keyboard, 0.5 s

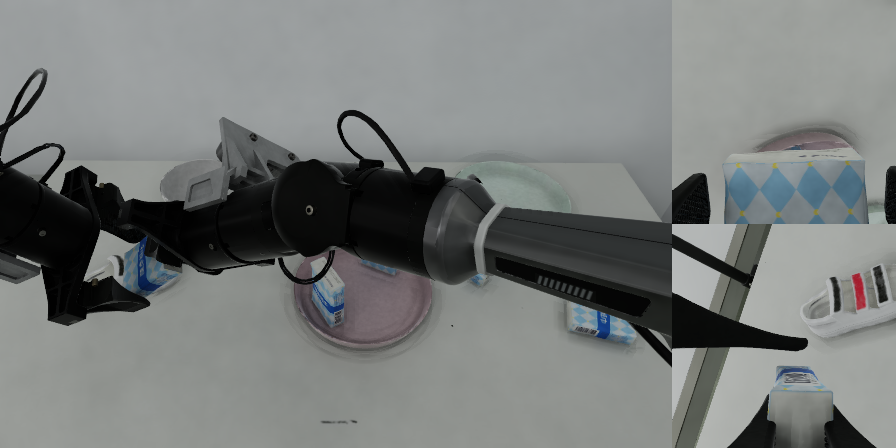R -163 339 314, -75 56 36, 66 68 31, 16. L -197 361 308, 39 87 30, -19 -25 95, 74. Camera 527, 0 70 71, 100 0 0

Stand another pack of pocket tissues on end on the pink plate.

R> x16 L> a4 r10 s4 z5
